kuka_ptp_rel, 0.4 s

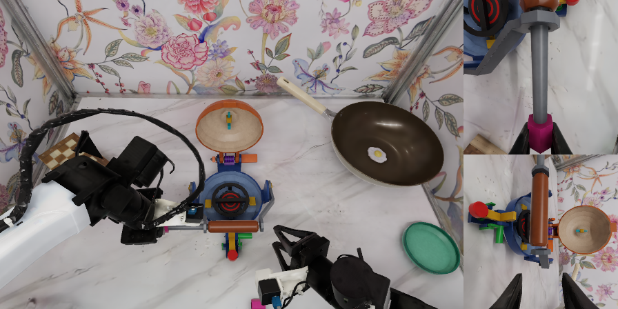R joints 57 38 16 -1 18 -67, 190 -98 146, 73 58 -38, 45 1 89, 43. L joints -31 79 64 -64 6 58, 221 151 133, 11 -19 -98, -99 -2 -11, 22. Camera 8 8 696, 58 -1 -81, 0 -100 1

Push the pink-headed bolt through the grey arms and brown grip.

R: PTP_REL {A1 -0.02, A2 -0.01, A3 0.03, A4 -0.28, A5 -0.07, A6 -0.05}
R: GRIP(43.9)
L: PTP_REL {A1 -1.14, A2 0.30, A3 -0.39, A4 2.48, A5 0.99, A6 -2.48}
L: GRIP(0.0)
